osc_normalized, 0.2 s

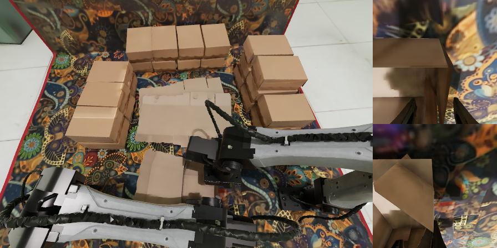R 46 -94 59, -18 1 -98, -6 -100 0, 2. L -62 -19 49, 0 6 -100, -100 3 1, 49. Camera -33 1 617, 45 1 -89, 1 -100 -1

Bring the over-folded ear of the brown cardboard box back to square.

[0.000, 0.000, 0.000, 0.000, 0.000, 0.000, 0.99, -0.002, 0.008, -0.005, 0.013, -0.002, 0.000, 0.04]
